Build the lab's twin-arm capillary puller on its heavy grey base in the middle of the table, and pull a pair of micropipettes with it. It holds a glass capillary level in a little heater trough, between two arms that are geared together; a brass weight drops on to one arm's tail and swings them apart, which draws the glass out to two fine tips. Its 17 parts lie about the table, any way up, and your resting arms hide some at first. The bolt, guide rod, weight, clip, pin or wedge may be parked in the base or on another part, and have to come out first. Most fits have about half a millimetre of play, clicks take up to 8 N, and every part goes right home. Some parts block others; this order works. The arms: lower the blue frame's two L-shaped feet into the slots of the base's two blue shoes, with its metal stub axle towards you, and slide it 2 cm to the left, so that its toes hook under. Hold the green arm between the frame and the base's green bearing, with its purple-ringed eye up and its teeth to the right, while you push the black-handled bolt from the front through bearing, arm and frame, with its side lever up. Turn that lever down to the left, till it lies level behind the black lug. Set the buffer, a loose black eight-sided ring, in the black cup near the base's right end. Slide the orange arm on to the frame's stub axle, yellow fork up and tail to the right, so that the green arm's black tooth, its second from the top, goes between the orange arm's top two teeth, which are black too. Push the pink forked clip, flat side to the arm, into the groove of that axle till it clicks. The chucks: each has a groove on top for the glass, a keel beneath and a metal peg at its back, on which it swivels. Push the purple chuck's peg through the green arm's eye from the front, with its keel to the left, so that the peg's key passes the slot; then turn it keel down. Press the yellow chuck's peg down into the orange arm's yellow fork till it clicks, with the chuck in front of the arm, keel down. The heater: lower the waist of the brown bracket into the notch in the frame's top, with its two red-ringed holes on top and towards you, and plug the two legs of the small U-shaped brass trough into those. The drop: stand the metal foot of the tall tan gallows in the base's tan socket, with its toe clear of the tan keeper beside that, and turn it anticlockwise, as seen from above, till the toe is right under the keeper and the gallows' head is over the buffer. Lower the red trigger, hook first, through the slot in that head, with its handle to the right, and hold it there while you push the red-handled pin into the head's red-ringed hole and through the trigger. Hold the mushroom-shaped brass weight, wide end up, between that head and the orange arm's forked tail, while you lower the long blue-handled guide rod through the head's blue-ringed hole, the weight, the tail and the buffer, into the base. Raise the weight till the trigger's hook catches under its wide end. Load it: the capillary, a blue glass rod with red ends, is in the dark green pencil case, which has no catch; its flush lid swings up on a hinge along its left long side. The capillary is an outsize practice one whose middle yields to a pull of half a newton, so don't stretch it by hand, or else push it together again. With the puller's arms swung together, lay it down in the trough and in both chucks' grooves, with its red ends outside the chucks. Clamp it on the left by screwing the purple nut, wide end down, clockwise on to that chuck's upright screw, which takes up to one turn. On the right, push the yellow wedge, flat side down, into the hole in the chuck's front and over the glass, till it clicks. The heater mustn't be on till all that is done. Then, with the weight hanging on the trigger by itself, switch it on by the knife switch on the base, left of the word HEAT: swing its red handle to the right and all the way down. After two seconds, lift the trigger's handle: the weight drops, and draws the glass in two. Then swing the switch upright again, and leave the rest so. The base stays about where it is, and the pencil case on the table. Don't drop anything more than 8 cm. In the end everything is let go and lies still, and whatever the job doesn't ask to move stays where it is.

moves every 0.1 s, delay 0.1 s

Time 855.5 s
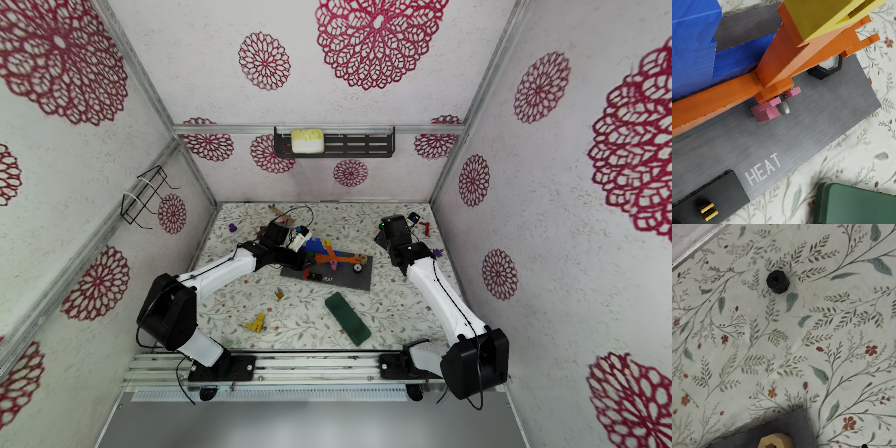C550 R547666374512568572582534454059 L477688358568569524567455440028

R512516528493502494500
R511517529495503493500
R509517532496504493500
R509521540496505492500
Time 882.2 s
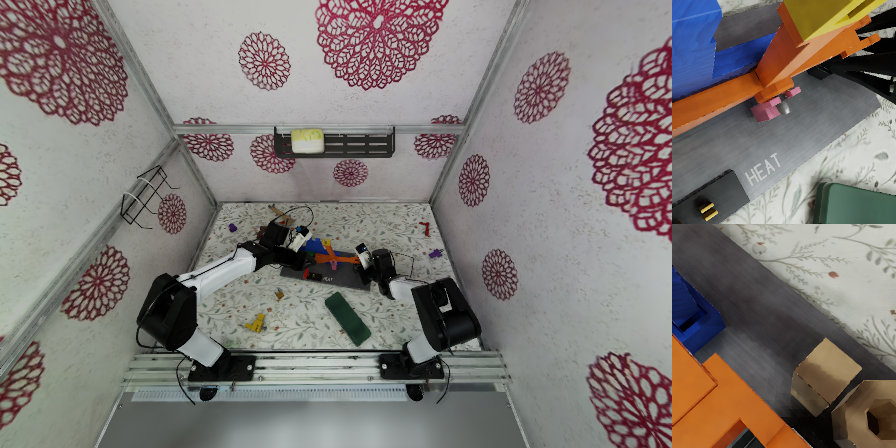C550 R520711367456565562582501557030 L477688358568569524567455440028

R500505499
R500505499
R500505499
R500504499
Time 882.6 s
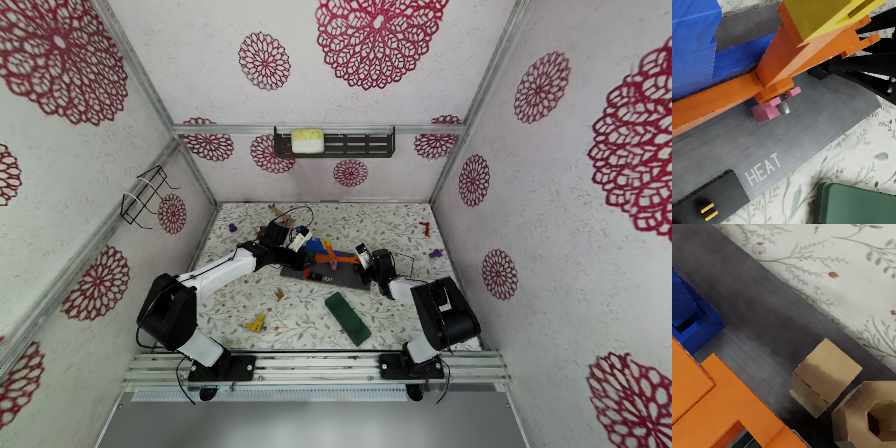C550 R520711367456565562582501557030 L477688358568569524567455440028

R500504498
R500504499
R500504499
R500504499
R500504499
R500504499
R500504499
R500504499
R500504499
R500503499
R500502499
R500502499
R500502499
R500502499
R500502499
R500502499
R500502499
R500502499
R500502499
hold
hold
R502505497498500499490
R503507495496500498490
R503510493495500498490
R504513491494500498490
R504515489493500497490
R505518487492500497490
R505518487492500497490
R505518488492500497490
R505518487492500497490
R505518487492500497490
R503513491494500498490
R502508494496500498490
R500504497498499499490
R499500501500499500490
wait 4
R499500500500499500514
R499500500500499500510
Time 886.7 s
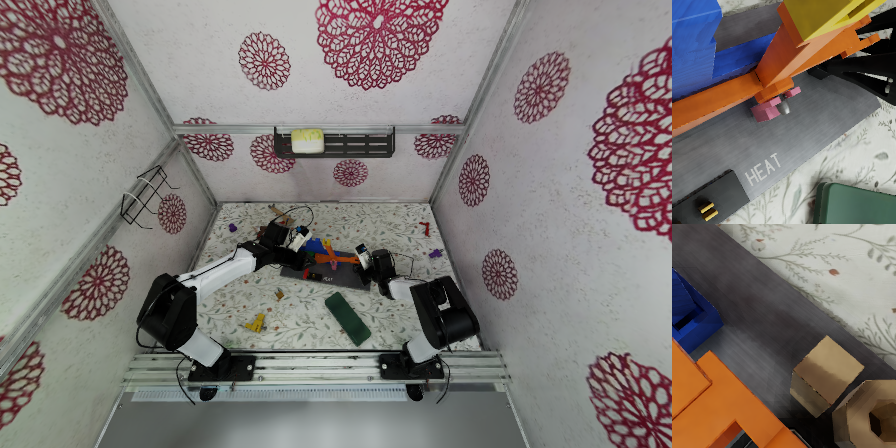C550 R520711367456565562582501557030 L477688358568569524567455440028

R499500500500500500509
hold
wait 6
R506492493
R512485486
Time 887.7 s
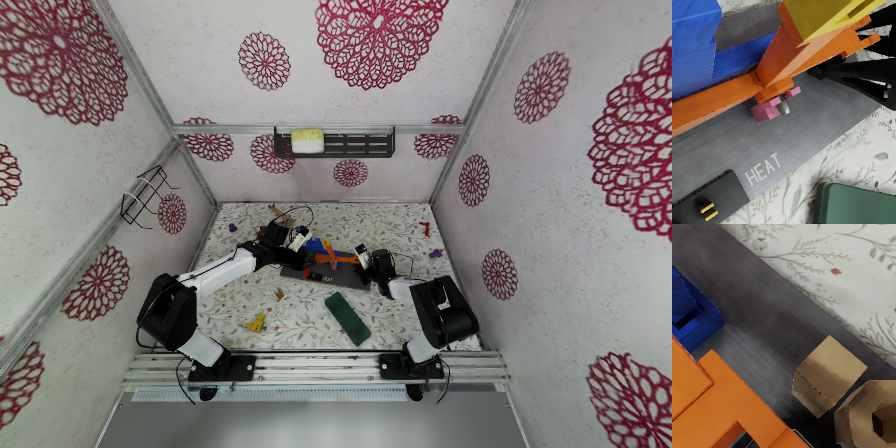C550 R520712367456566561582501558040 L477688358568569524567455440028

R515478479
R517473477500500500500
R513473475496504501500
R511476473492508501500
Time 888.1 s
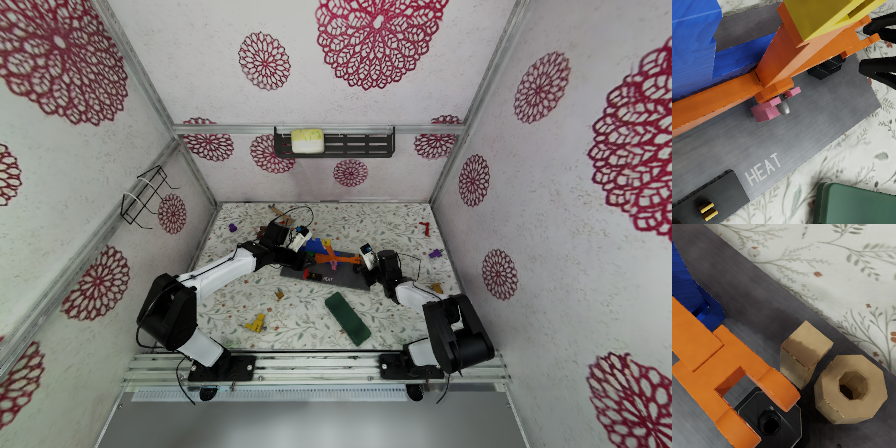C550 R524704363457564564583500556040 L477688358568569524567455440028

R512475471488514501500
R516469473487520501500
R518462476487524501500
R523461477487526501500
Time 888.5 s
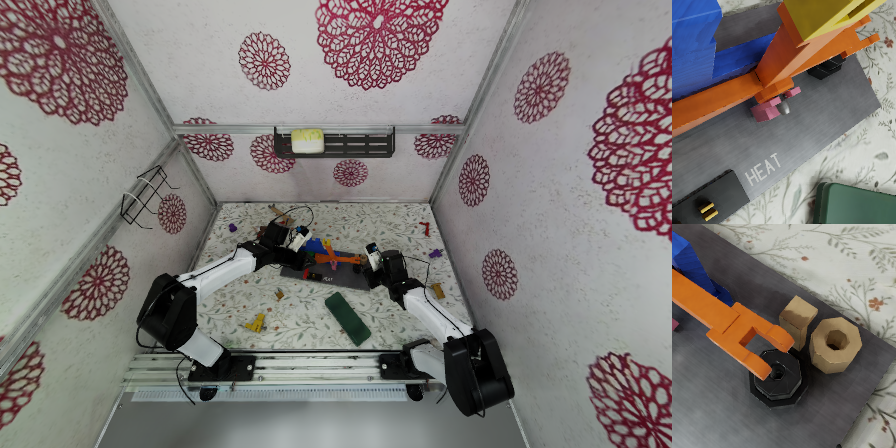C550 R527694356463568563589506546040 L477688358568569524567455440028

R527466478486528501500
R530470477486529501500
R532471480486529500505
R534470482488530500505
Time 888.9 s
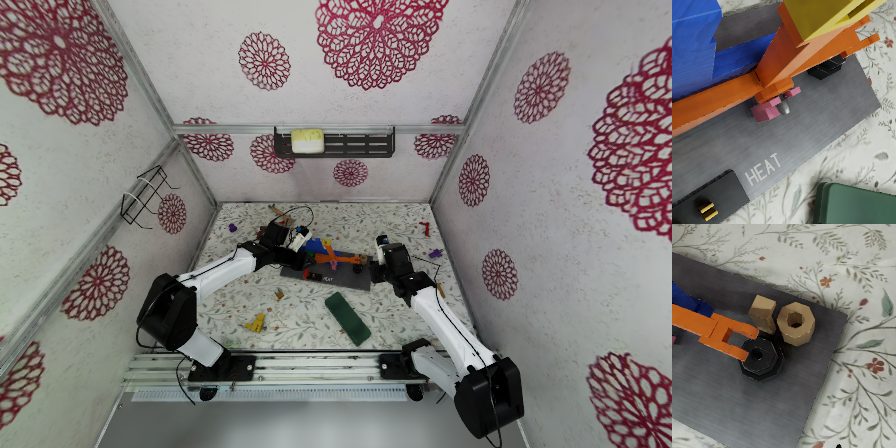C550 R534680352479575563598512518041 L477688358568569524567455440028

R536470486489530500505
R538473488490530499500
R540478492490530499505
R541479494491530498500
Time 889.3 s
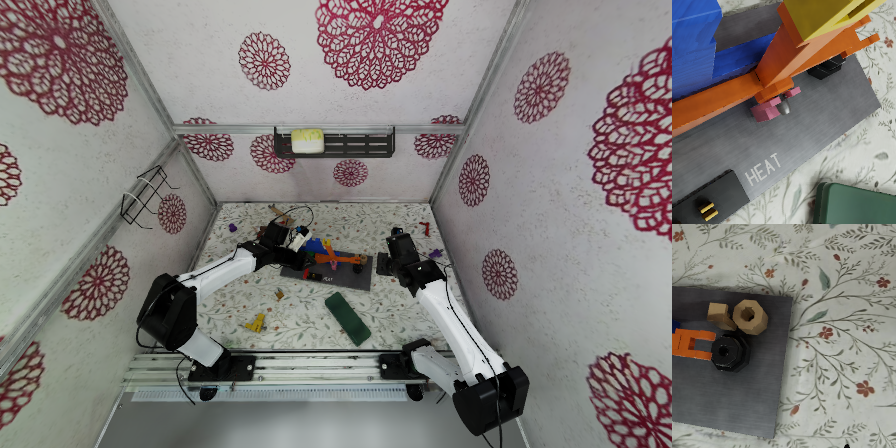C550 R541671351492580560599514494047 L477688358568569524567455440028

R542481498492530498506
R541481500493530498500
R543485503495530497500
R543487505496529497500
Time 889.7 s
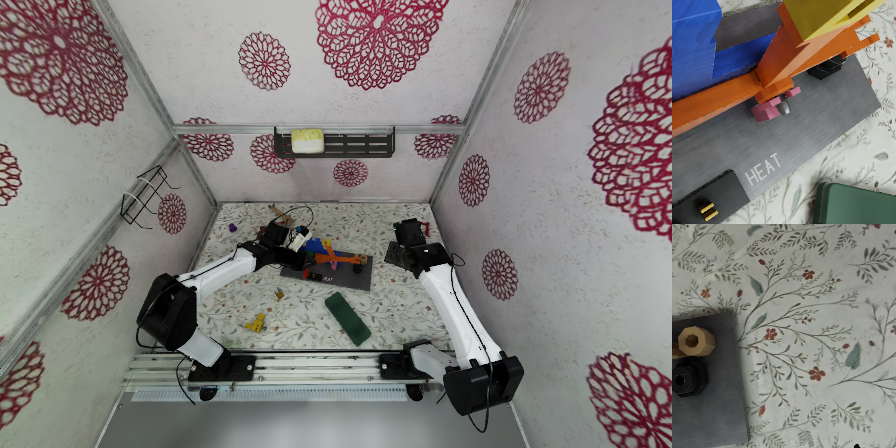C550 R553664353511585552592512462053 L477688358568569524567455440028

R544492508497529496500
R544494511497529496500
R544499515498529495500
R545502518500528494500
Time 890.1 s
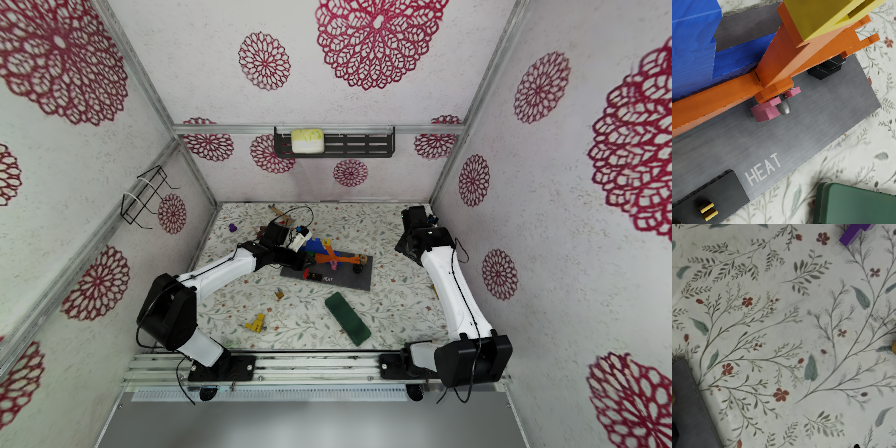C550 R564664358524587544580508441053 L477688358568569524567455440028

R534501512501521495500
R532503513502520494500
R532504518504520494500
R532505521504519494500
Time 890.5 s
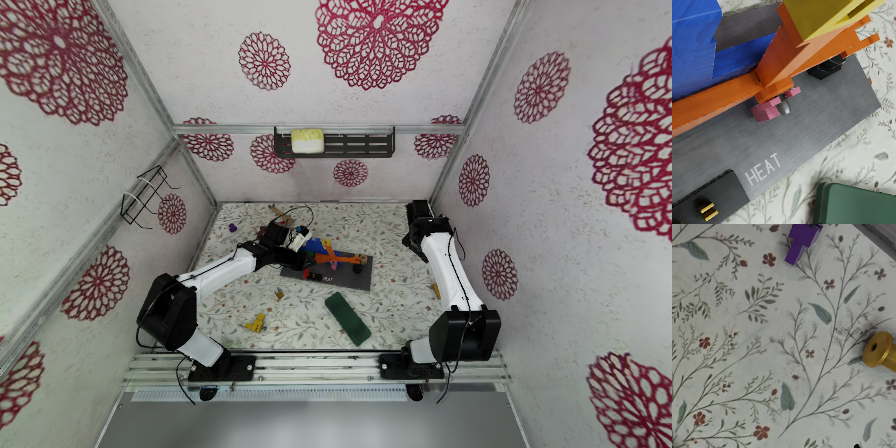C550 R574669363536587533564503423053 L477688358568569524567455440028

R533511523504519493500
R532513523505518493500
R533515525506519492500
R526507519506514493500
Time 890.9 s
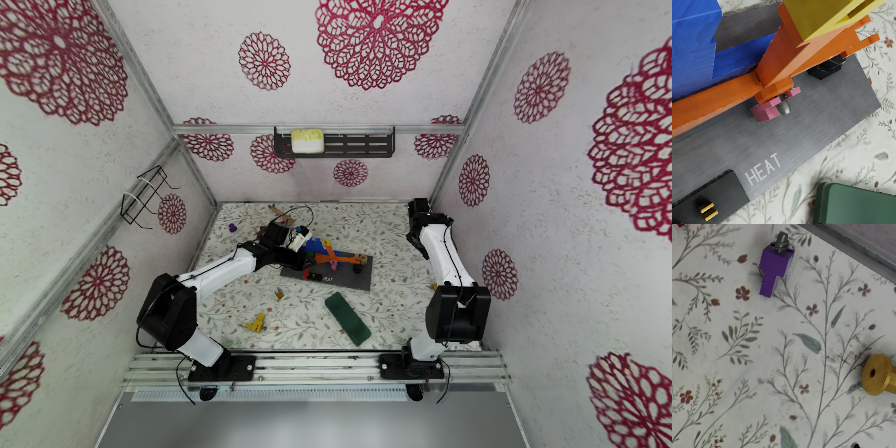C550 R581676369543586527552500415053 L477688358568569524567455440028

R525509519506514493500
R525512520506514492500
R529520523505516492500
R524515518504513493500
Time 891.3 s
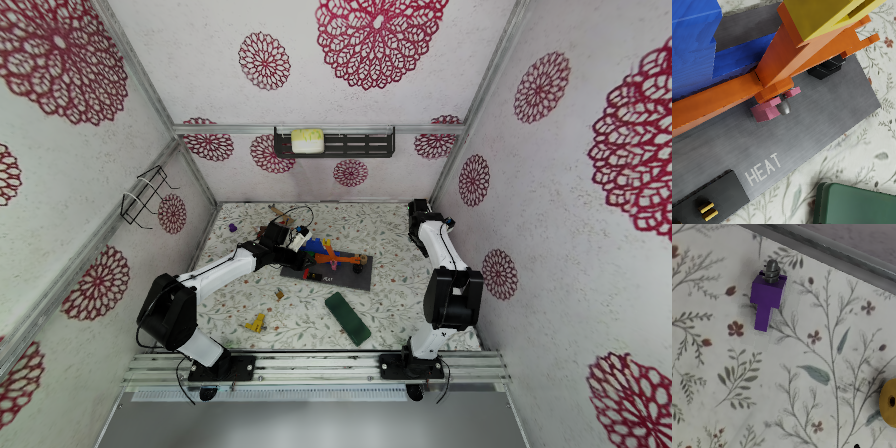C550 R587684374549585522541500409053 L477688358568569524567455440028

R522512517505511493500
R520507516506510493500
R520509516505510493500
R520510513504509493500
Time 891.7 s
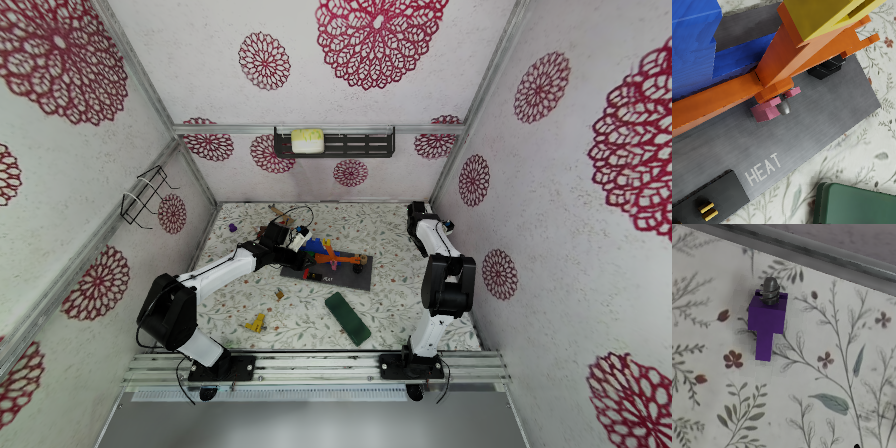C550 R591692379553583518533500406053 L477688358568569524567455440028

R517507510503508493500
R516502509503507493500
R514501507503506494500
R514500506503506494500
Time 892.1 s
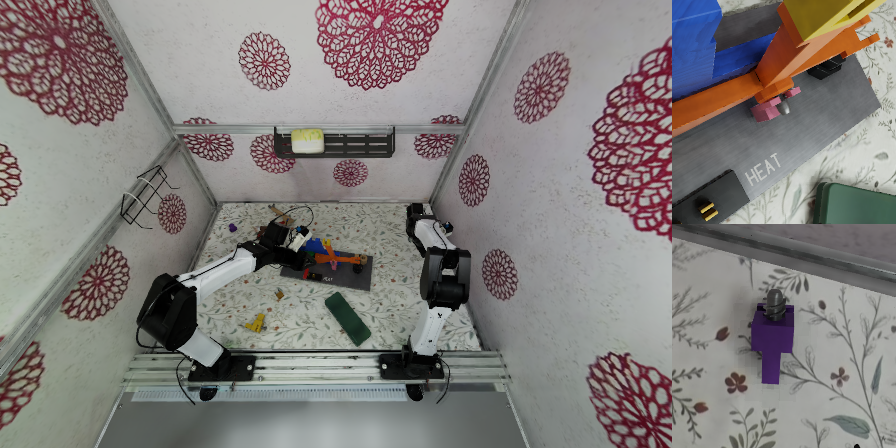C550 R594698382555582516527501404053 L477688358568569524567455440028

R513499505502505495500
R513500504501505495500
R512501504501505495500
R512499503501504494500
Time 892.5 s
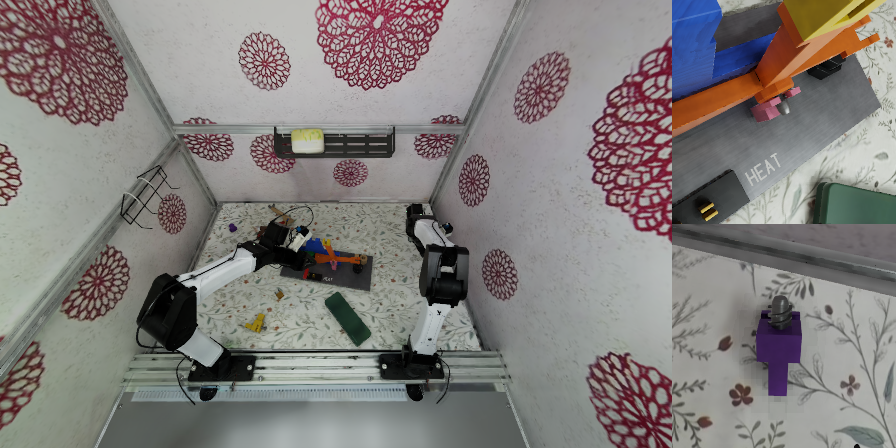C550 R595699383556581516525501403053 L477688358568569524567455440028

R511496502501504495500
R510494501501503495500
R510493501501503495500
R509494500501503495500
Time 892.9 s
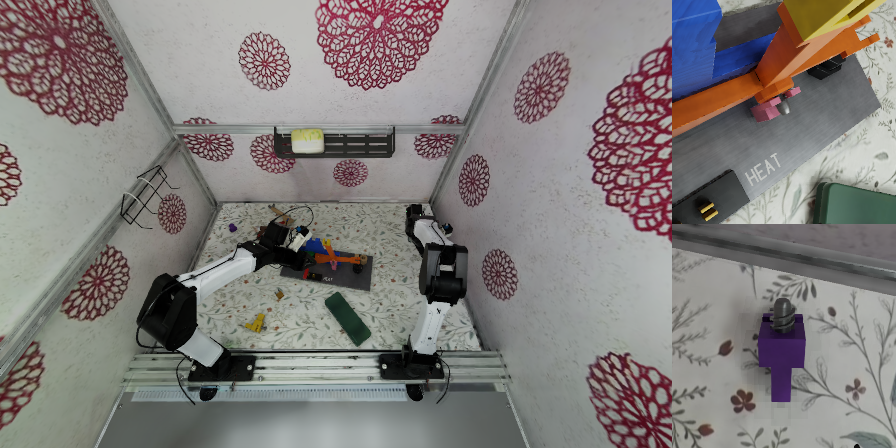C550 R595700384557581515524502403053 L477688358568569524567455440028

R509494500500503495500
R509494500500502495500
R509494500500502495500
R509494499500502495500
R509494499500502495500
R509494499500502496500
R509494499500502496500
R508494498500502496500
R508494499500502496500
R508494499500502496500
R508494499500502496500
R508494499500502496500
R508494499500502496500
R507494499500502496500
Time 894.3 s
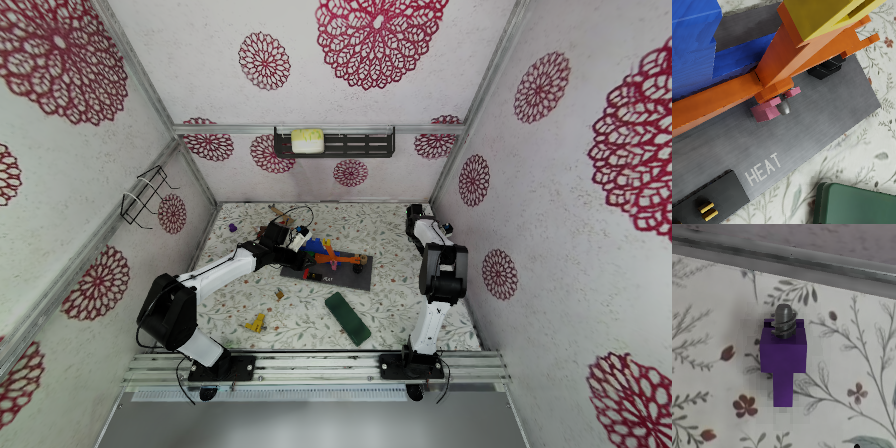C550 R596700384558580515523502403053 L477688358568569524567455440027

R505496499499501497500
R503498499
R502500498
R501500498
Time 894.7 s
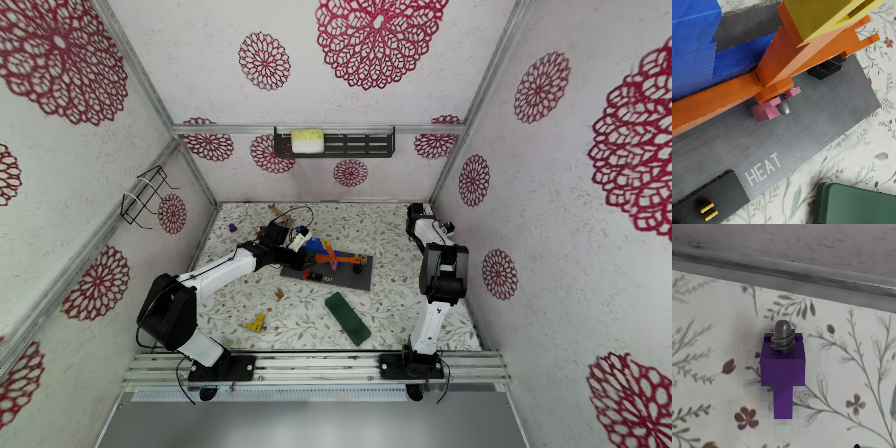C550 R598699385560579516522503402053 L477688358568569524567455440027

R501501498
R501501498
R501501497
R508512499
R516523501498501499500
R521531502
R520534501
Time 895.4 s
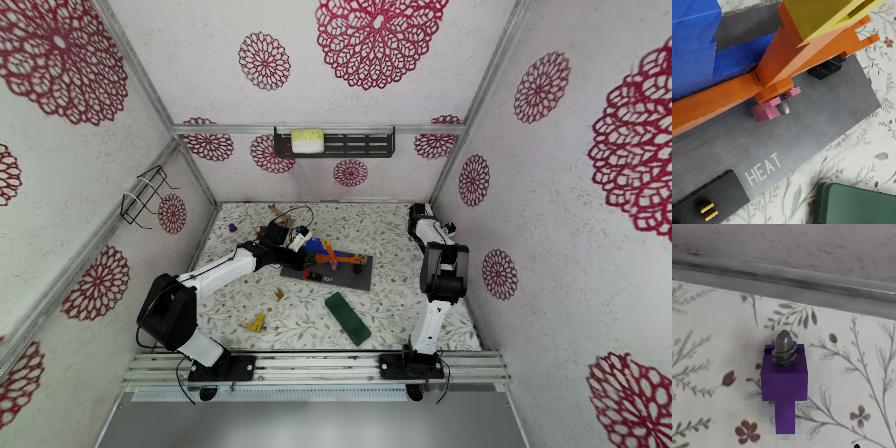C550 R601701385560578515520503402053 L477688358568569524567455440027

R513526500
R510520502
R508518503
R507518501
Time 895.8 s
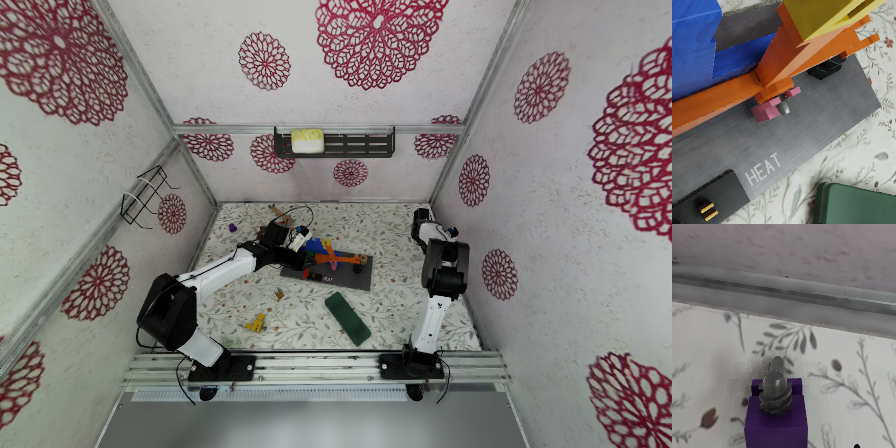C550 R606708387561578514519503402053 L477688358568569524567455440027

R506519499497498500500
R505518498497498500500
R504516498
R504514497
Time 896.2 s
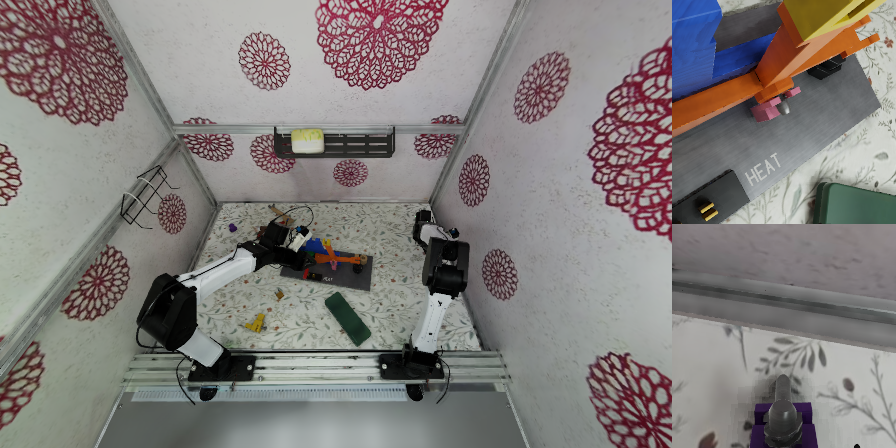C550 R608711387562577514519503402053 L477688358568569524567455440027

R503515496
R503515496
R503516496497499501500
R501514496497499501500
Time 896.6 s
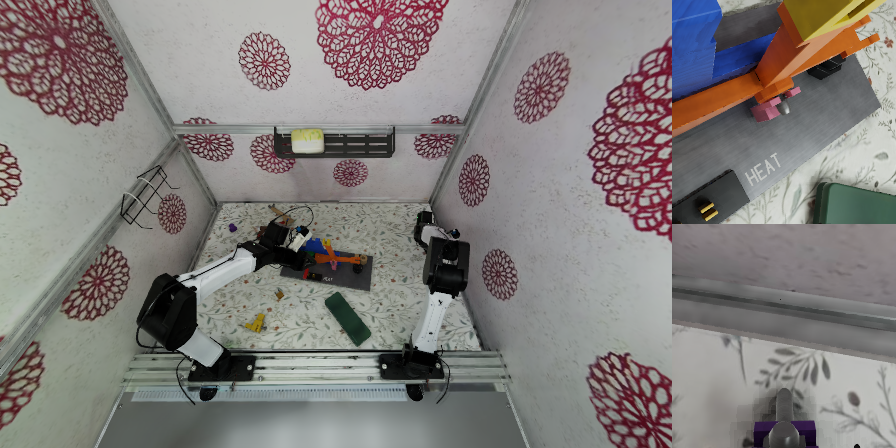C550 R610713388562577515519503402053 L477688358568569524567455440027

R500511496498499501500
R498509496
R498508496
R498508495497498501500
